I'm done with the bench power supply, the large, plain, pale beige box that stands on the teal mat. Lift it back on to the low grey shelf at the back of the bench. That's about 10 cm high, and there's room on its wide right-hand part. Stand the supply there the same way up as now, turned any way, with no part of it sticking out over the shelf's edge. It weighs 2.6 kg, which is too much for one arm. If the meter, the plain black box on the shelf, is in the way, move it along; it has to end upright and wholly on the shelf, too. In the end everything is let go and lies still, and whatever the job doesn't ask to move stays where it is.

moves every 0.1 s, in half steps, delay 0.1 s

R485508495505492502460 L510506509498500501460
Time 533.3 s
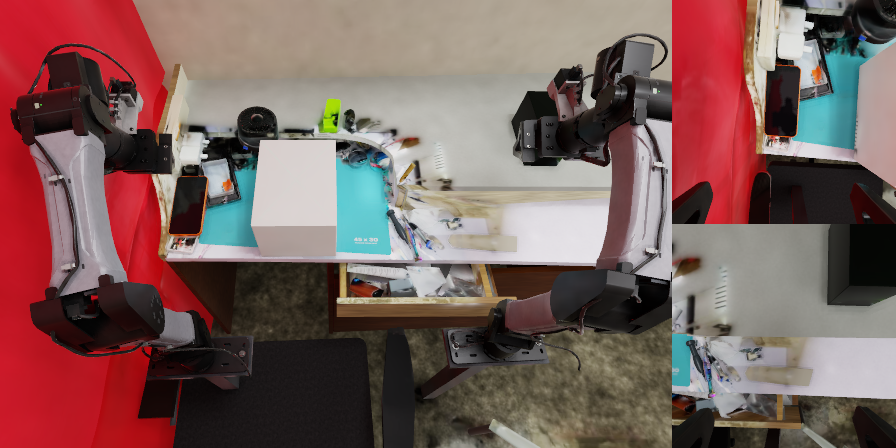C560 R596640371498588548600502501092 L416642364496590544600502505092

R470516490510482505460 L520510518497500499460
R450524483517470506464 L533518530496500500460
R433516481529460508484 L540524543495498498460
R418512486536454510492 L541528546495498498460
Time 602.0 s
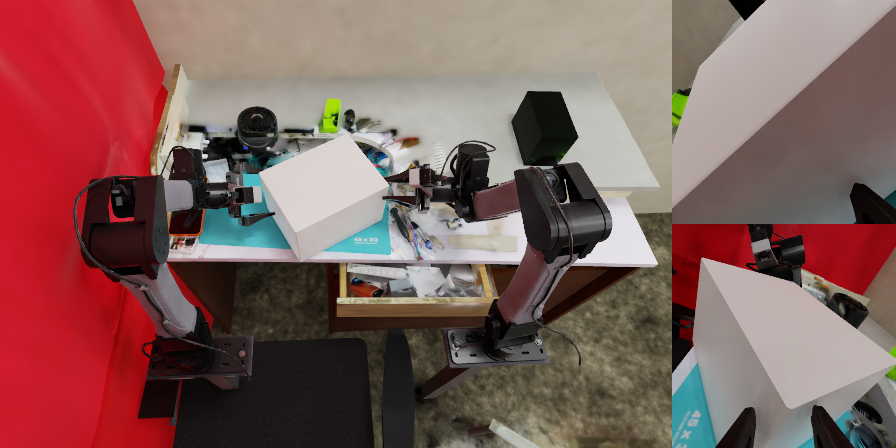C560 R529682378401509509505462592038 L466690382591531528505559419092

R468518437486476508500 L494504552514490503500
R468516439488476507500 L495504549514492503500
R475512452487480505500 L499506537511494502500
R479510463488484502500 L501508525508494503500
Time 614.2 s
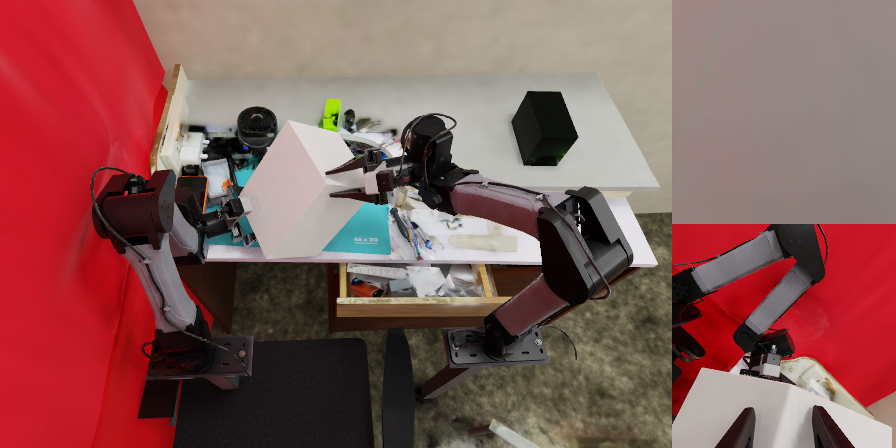C560 R499649358402505482483432571039 L463699377590513541534536413092

R511562513467514481500 L555448503529534497500
R513560512467514481500 L555448505529532497500
R513560512468516482500 L556448506529532497500
R511560513468516482500 L556450506529530497500
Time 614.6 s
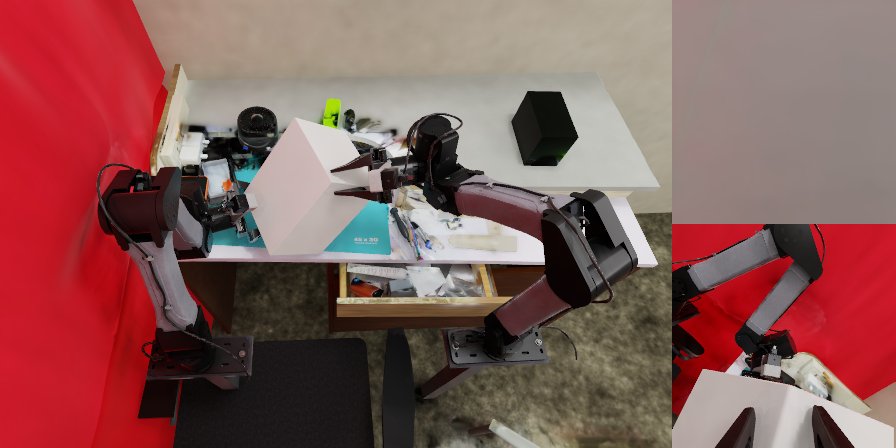C560 R501649359401505485485433573039 L467699379592513537530537412092

R512560515469516482500 L555452509527528498500
R510560515469514482500 L554452512526528496500
R511560517469514482500 L554452513526526496500
R513560517469516482500 L554452513525526497500
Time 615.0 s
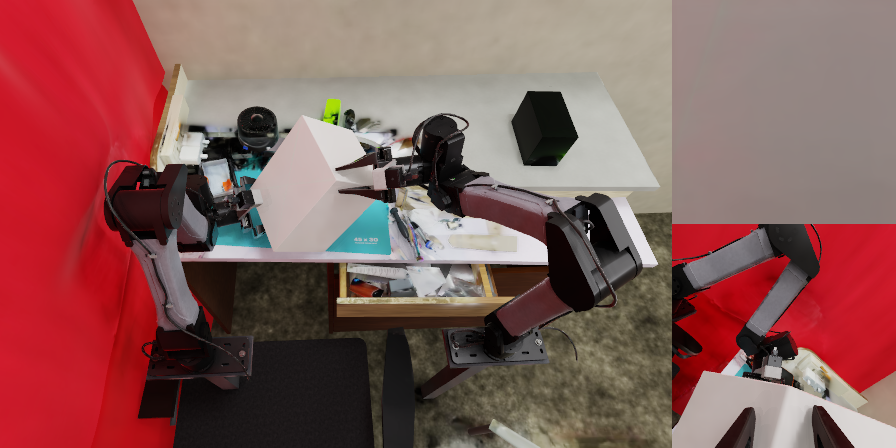C560 R503649360401505487487434574039 L470699382594513533526537411092

R515558516468516482500 L554452513525524497500
R515558516468516484500 L556454513523524498500
R515556516468516484500 L556454513522524496500
R516556515468514484500 L556454513522522496500
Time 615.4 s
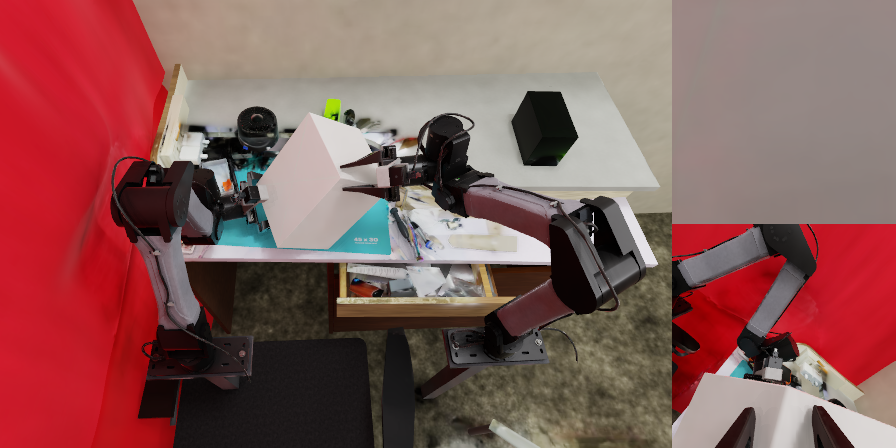C560 R505649361401505491490435575039 L473699384595513529523538410092

R516554513471514485500 L556454513520522497500
R518552513471512485500 L556454513519522495500
R518552513471512485500 L556454513519522495500
R518552513472512487500 L556454511519522495500
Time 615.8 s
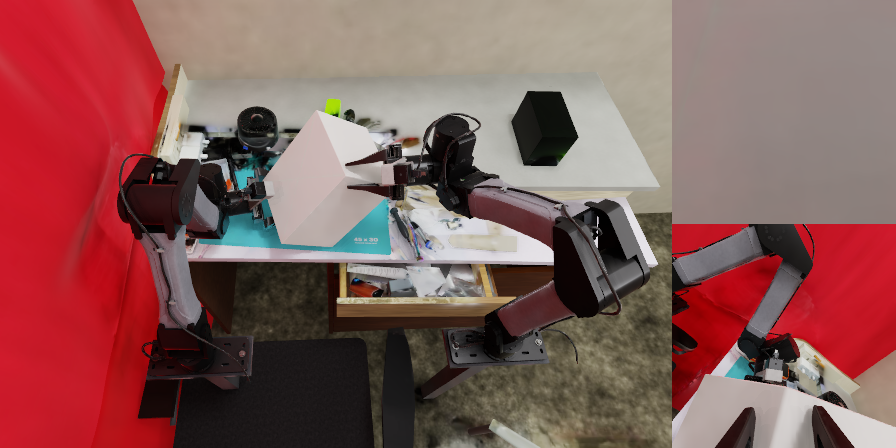C560 R508648363400505493492436576039 L477699387596513526519538409092

R517552511472512487500 L553452510518520495500
R518552513472512487500 L551452510518520495500
R516552515470514488500 L552452512518518495500
R517552517470514488500 L551450515519518495500
